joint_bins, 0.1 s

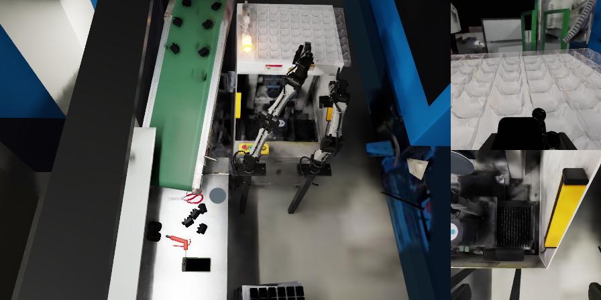R joints -13 77 98 -83 -5 -12, 279 -247 321, 48 -1 -88, 1 -100 2, 94. L joints -38 120 145 -25 -30 2, 496 -83 524, 99 -14 1, -14 -99 -3, 46. Camera -903 368 1954, 47 -1 -88, 0 -100 1

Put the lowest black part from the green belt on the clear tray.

128 128 128 128 128 128 255 128 128 128 128 128 128 91
